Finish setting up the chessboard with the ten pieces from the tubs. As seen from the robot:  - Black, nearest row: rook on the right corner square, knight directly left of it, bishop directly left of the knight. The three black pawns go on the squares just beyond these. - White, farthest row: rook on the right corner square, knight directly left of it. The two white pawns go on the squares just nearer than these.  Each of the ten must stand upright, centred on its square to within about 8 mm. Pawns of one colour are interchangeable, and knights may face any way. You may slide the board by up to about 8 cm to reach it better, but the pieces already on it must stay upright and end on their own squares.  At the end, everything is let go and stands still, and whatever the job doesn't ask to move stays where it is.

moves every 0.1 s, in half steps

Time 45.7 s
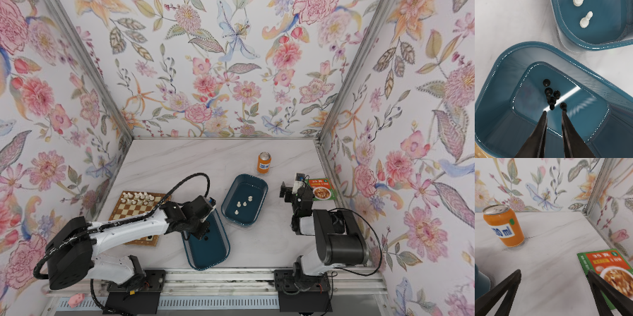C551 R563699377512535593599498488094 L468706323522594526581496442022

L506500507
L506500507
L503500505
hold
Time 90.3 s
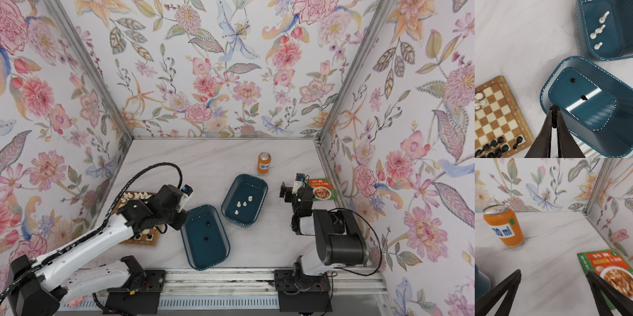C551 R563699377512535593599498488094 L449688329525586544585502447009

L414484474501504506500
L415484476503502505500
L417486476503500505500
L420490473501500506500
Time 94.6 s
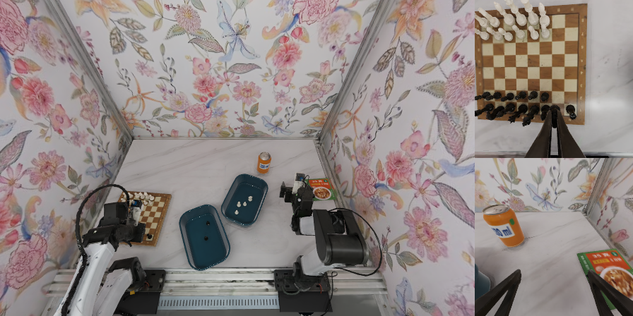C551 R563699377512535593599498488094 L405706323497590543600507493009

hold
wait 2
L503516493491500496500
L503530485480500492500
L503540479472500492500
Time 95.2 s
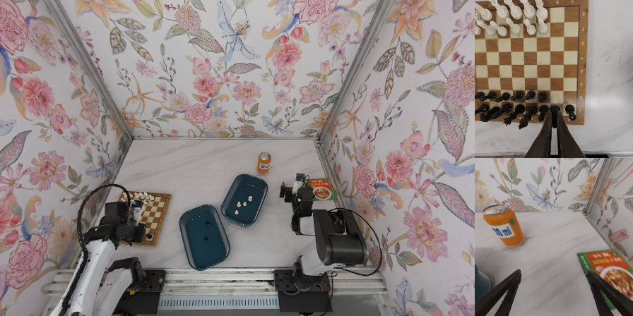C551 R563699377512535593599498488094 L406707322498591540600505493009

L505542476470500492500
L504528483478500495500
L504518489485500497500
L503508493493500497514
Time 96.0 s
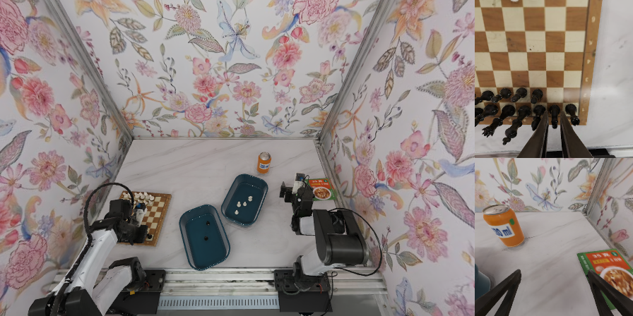C551 R563699377512535593599498488094 L406713319501596527600501493018

L501500496
L501500496
L500486502509500502500
L498472509519500504500
L497460513528500506500
L497456515530500506500
L500460510524502505500
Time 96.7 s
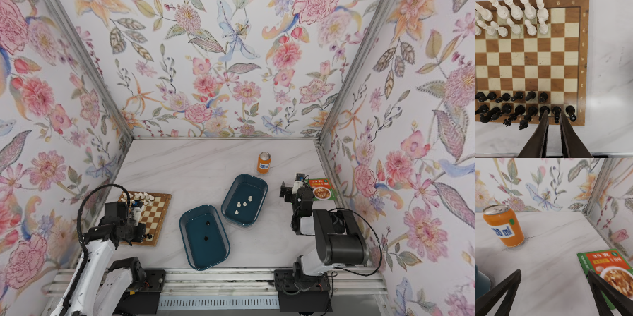C551 R563699377512535593599498488094 L405707323498591542600505493018

L504462507521502503500
L530460504513516501505
L554456502506528501505
L574460500500540498500
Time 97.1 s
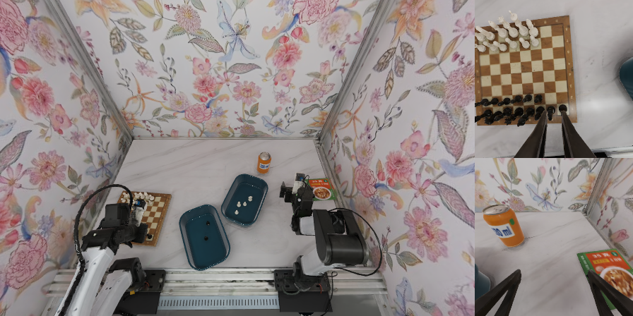C551 R563699377512535593599498488094 L411702323503588548598506482022

L578462499500540498500
L577470495498538498500
L579474495496538499500
L580472499496534499500
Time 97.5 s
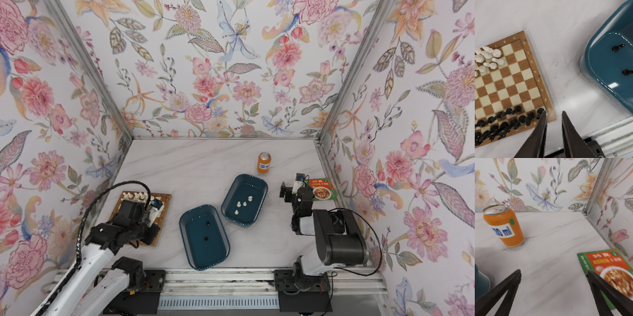C551 R563699377512535593599498488094 L423699320516589543591504458022

L580470502496532501500
L559474505500520500500
L559474507502516500500
L566472510504516499500
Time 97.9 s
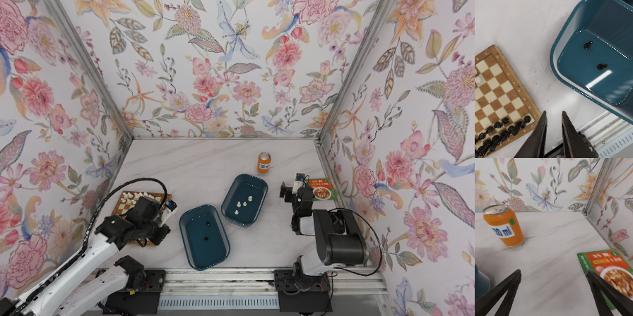C551 R563699377512535593599498488094 L434698318524591535581501442022

L574468512503520497500
L581468515505518497500
L585468516505516495500
L589468513505518495500
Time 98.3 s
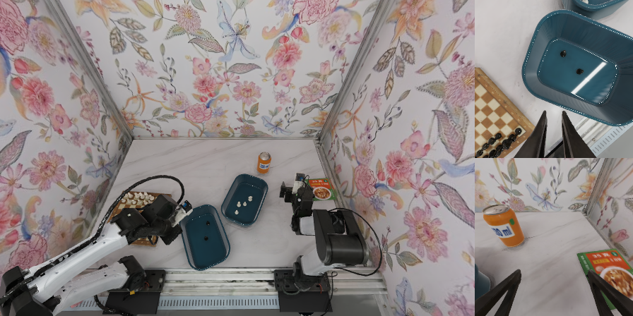C551 R563699377512535593599498488094 L447695316528592527570500428022

L591474514507518494500
L593482514507518494500
L593484512509518494500
L587500515509514494500
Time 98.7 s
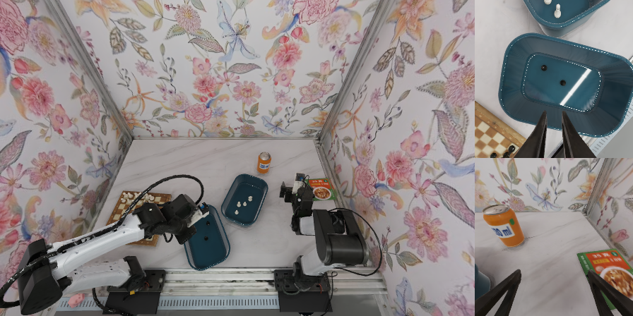C551 R563699377512535593599498488094 L460696315531593521559499419022

L579512515509512494500
L569518515509508494500
L551506517508504492500
L536508516509500494500
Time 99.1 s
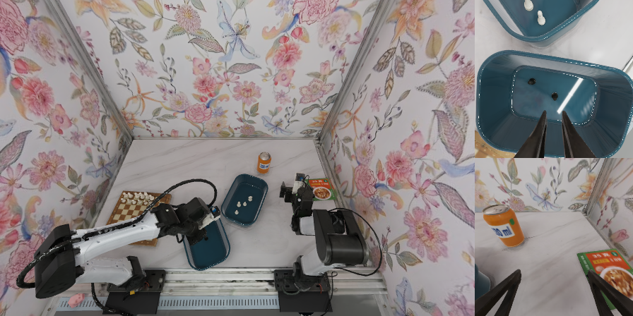C551 R563699377512535593599498488094 L468701315532593519554499416022

L524510515507498494500
L516520509506498499500
L510524506
L505522503
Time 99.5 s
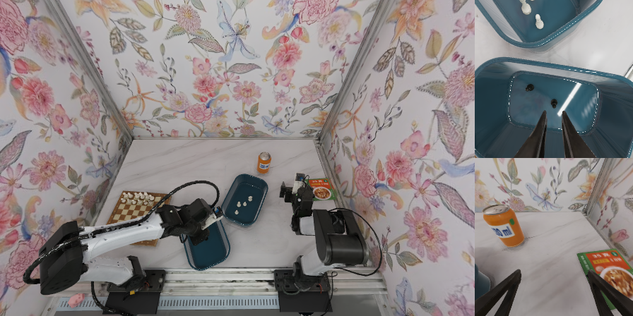C551 R563699377512535593599498488094 L470704316533592520553499415022

L505512505
L503510505502498502500
L501512504501498504500
L498518502499498506500
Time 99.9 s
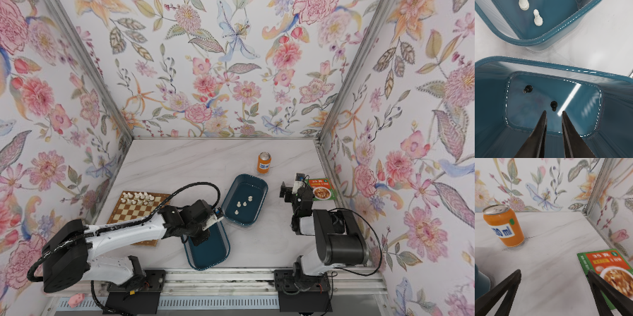C551 R563699377512535593599498488094 L470706316532593519553499415022

L498518500499498506500
L498512502
L498506502
hold
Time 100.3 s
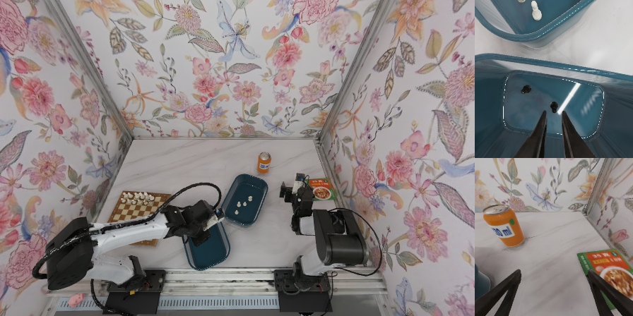C551 R563699377512535593599498488094 L470708316531593518553499415022

hold
L496516499500498508500
L494530493497500513500
L492540492493500516500
L490538492493498516500
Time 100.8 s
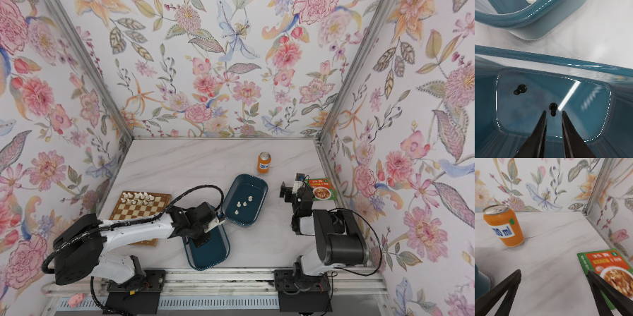C551 R563699377512535593599498488094 L469713315525596515553499415022

L491526496496498511500
L495514497497498507500
L498506498501498504495
L498502500500498502495
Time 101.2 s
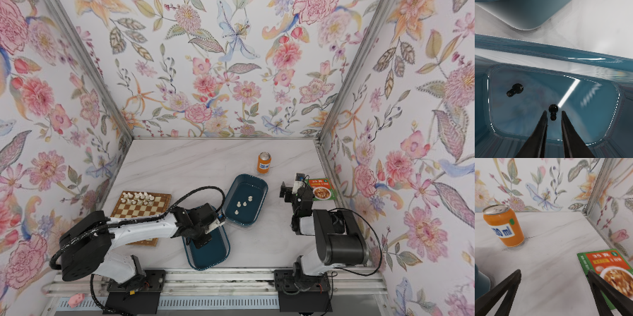C551 R563699377512535593599498488094 L469715314522597513553499415021

L498502500500498502494
L498502500500498502494
L496502499500498502494
L496502499500498502495
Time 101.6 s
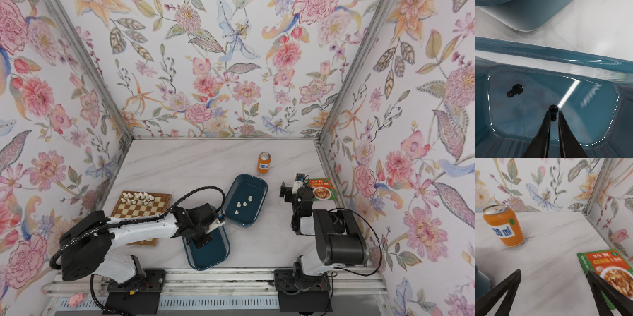C551 R563699377512535593599498488094 L469715314523596514553500415011

L496502499500498502495
L496502499500498502495
L496502499500498502495
L496502499500498502495
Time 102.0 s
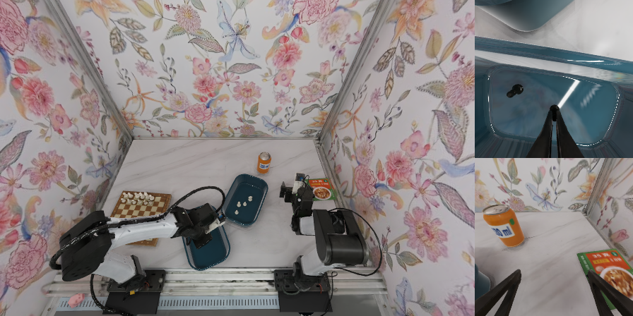C551 R563699377512535593599498488094 L469715314523596514553499415007

L496502499500500502495
L496502499500500502507
L500486500503500497500
L503472503506500492500
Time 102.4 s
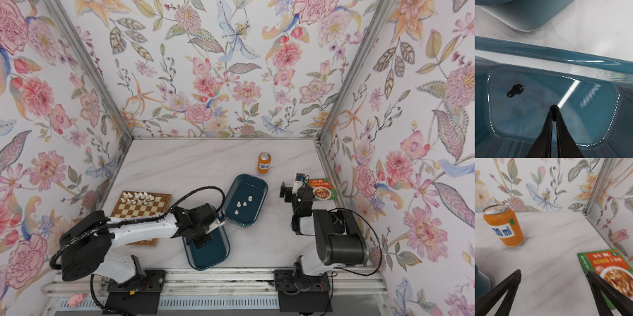C551 R563699377512535593599498488094 L469715315523596514554500416007

L505456505510500488500
L510444506513500483500
L510442506513500483500
L508446506511500483500
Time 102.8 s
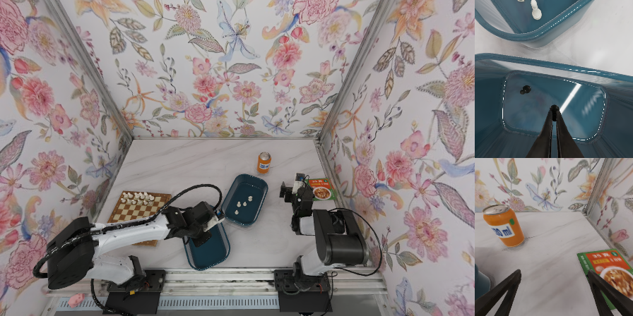C551 R563699377512535593599498488094 L471708316531593520554500416007

L507448505509500486500
L505444503509500486500
L495426505506498490500
L485406507505498495500
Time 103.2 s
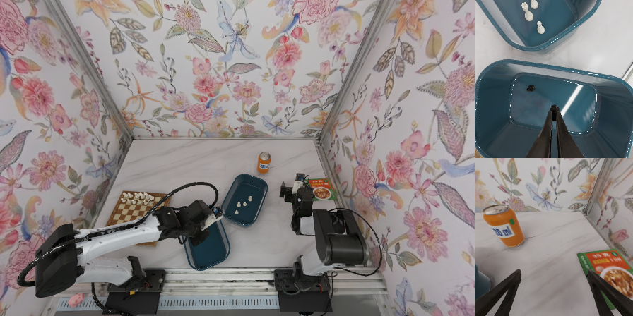C551 R563699377512535593599498488094 L471703316535591523554500416007

L454396514505492497500
L422398517506486499500
L396434513502480502500
L395462507501482504500
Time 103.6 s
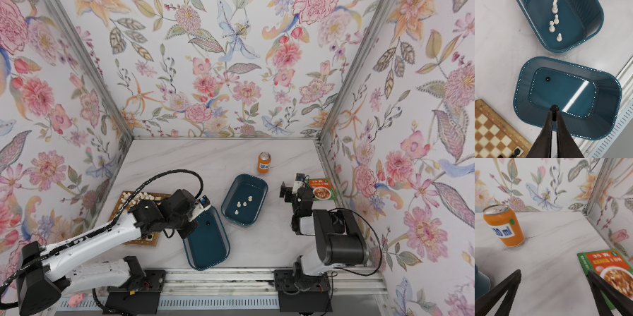C551 R563699377512535593599498488094 L463688319536589529561501421007

L402484503501482506500
L404504503499480506500
L404514501499480506500
L409516504499478504500
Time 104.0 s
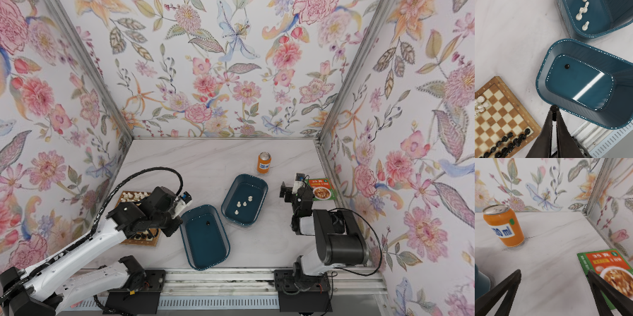C551 R563699377512535593599498488094 L445688322528589536574504433007

L413514505501476504500
L417514504502474502500
L429514504502478502500
L429514504502476500500
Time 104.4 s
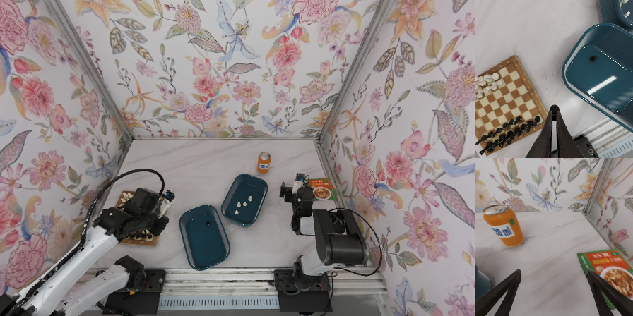C551 R563699377512535593599498488094 L432691324519589541585506448007

L428514506500472500500
L444510504500478500500
L444510504502476500500
L438512508504474499500
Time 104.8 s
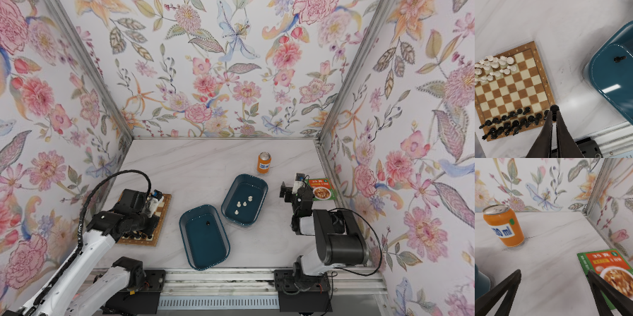C551 R563699377512535593599498488094 L423694326512590543592507461007

L448510507504478499500
L449510511506476499500
L456508516508478498500
L454510516506478499500
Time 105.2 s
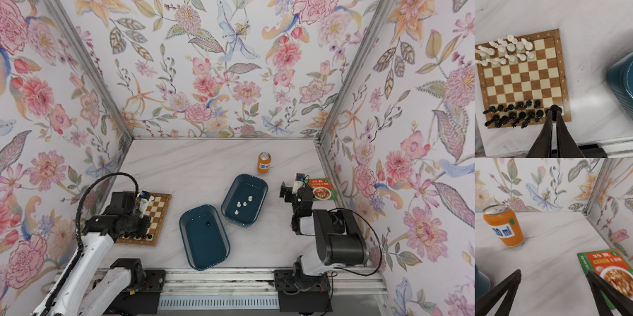C551 R563699377512535593599498488094 L412698327502590543598507481007

L465512516506484499500
L477516515503490497500
L482520512502492498500
L487516513502494498500
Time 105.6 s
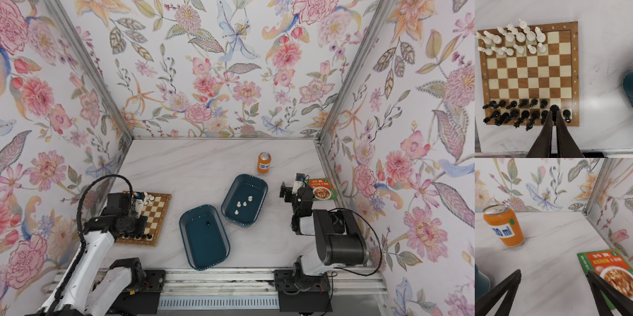C551 R563699377512535593599498488094 L407702328498591542599507490007

L491510514
L494508512502500498500
L498508509497500497500
L501510506495502497500
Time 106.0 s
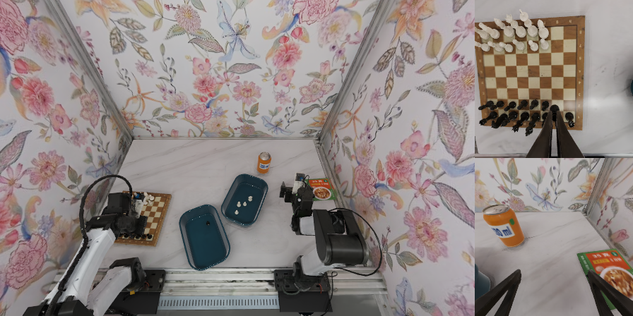C551 R563699377512535593599498488094 L406704328497592540599506492007

L503512503493502495500
L503504505
L502500508
L502494508
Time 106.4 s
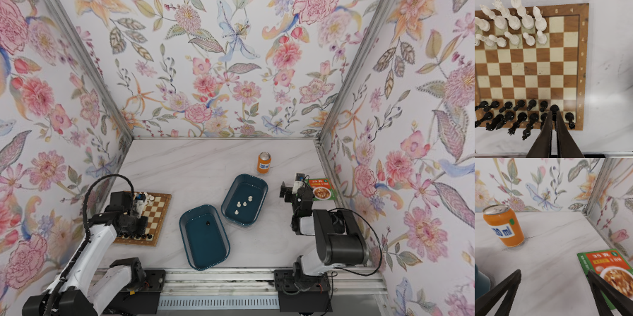C551 R563699377512535593599498488094 L406706327498594535599505491007

L502492510505502497500
L502492508505502497500
L502492508
L502494508
L504494507
L504494507
L504494507
L504494507
L504494507
L503494505
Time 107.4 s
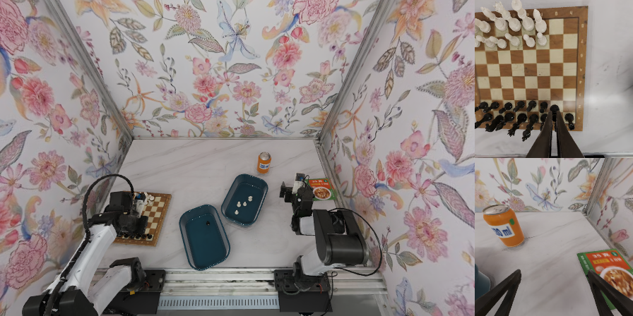C551 R563699377512535593599498488094 L406706328499593536600505491007

L501494506
L501496504
L501496504
L499496504
L498496502
L498496502
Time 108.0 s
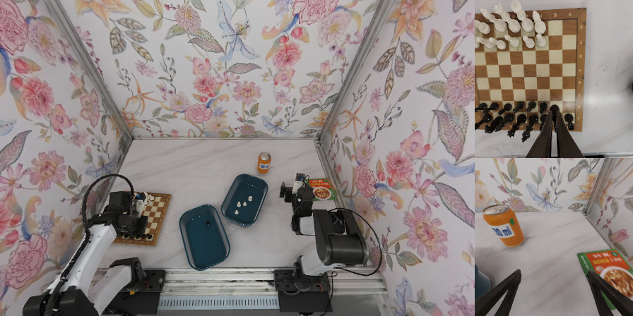C551 R563699377512535593599498488094 L406706328500593536600504491007

L500496502
L500496502
L500496502
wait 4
L504512499492502500500
L505528495481504498500
L504536491477504497500
L504536489475502497500
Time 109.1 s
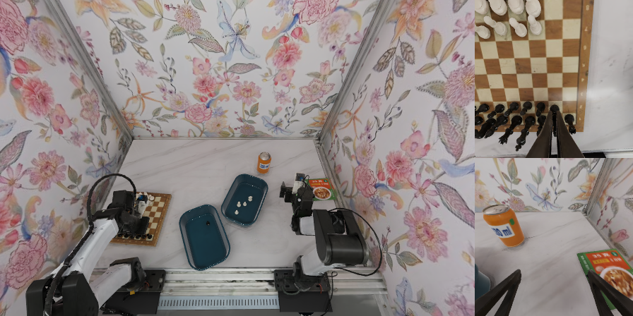C551 R563699377512535593599498488094 L407710327501596528600502490007

L503520493485502499500
L502510498492502500500
L502506498496500499514
L502506498496500499510
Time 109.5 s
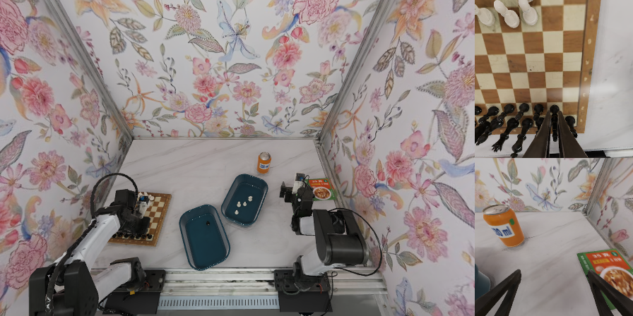C551 R563699377512535593599498488094 L407712326502598521600500490015

L502502500498502500505
hold
hold
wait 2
L500484502509500502500
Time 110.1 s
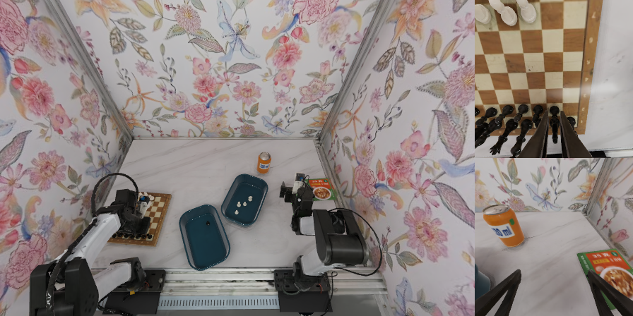C551 R563699377512535593599498488094 L407713326502598521599500490017

L500470508517500502500
L499458513526500505500
L500456510526500505500
L500458508524500505500
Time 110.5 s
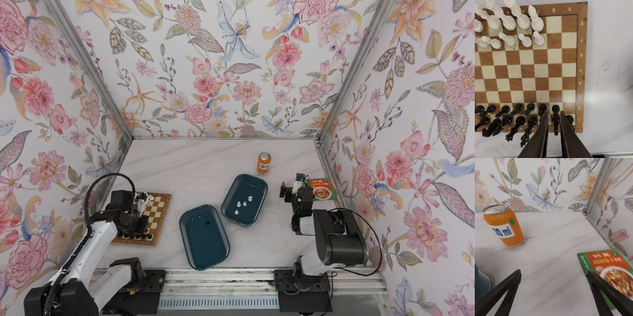C551 R563699377512535593599498488094 L407706329500594535599504490017

L499458506523500503500
L498458509523498503500
L496456511523498503500
L502444508515500503506
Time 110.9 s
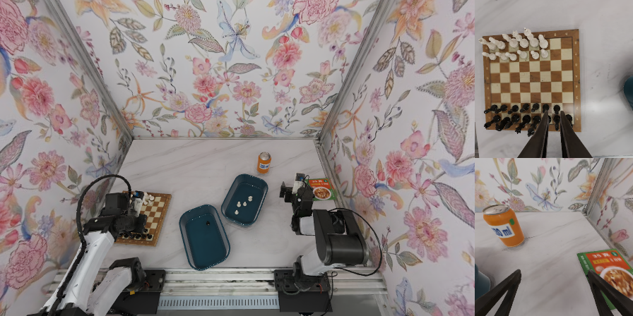C551 R563699377512535593599498488094 L407700330499588547599507490018

L506430507509502502506
L532414507504514499500
L556414504498524498500
L578446499491532498500
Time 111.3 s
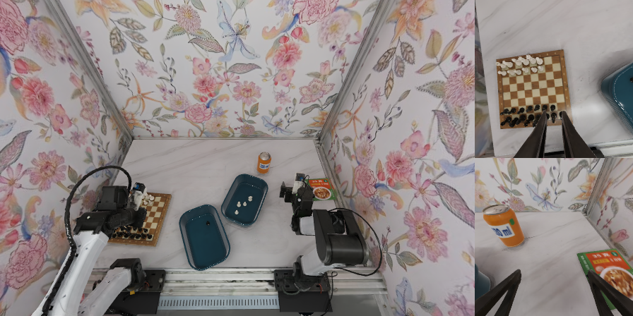C551 R563699377512535593599498488094 L411688332503586552598508481022

L583474496487532499500
L558496493487520499500
L555504498492518500500
L561504505496518501500
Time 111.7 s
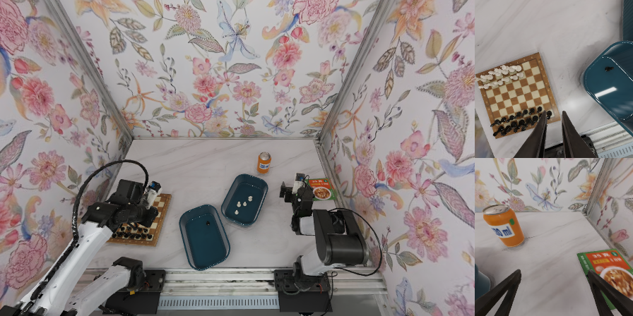C551 R563699377512535593599498488094 L423685330513589544592505462022

L566504510498520500500
L569508517500518500500
L571508523503516497500
L575508524505516497500
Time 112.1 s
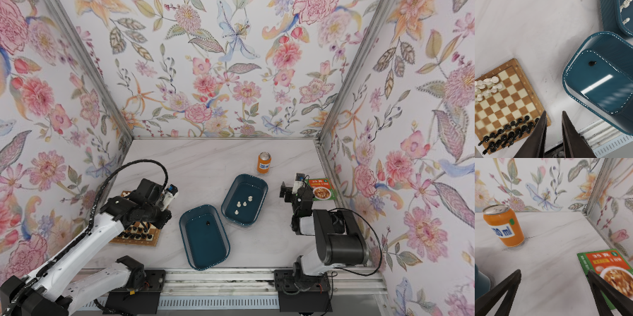C551 R563699377512535593599498488094 L436690328520592534584502445022

L582510527505516497500
L584510528505514495500
L583510531505512495500
L585508530505510495500
